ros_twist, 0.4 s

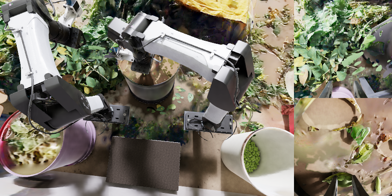R 187 60 339, 12 -2 -99, 97 -19 12, 25. L 248 319 389, 35 -10 -93, -27 -96 0, 36. Camera -83 -1 923, 23 7 -97, 9 -99 -5

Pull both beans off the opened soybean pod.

right_twist: {linear: {x: -0.006, y: -0.001, z: -0.001}, angular: {x: -0.08, y: -0.44, z: 0.03}}
right_gripper: {position: 0.021}
left_twist: {linear: {x: 0.000, y: 0.000, z: 0.000}, angular: {x: 0.00, y: 0.00, z: 0.00}}
left_gripper: {position: 0.036}
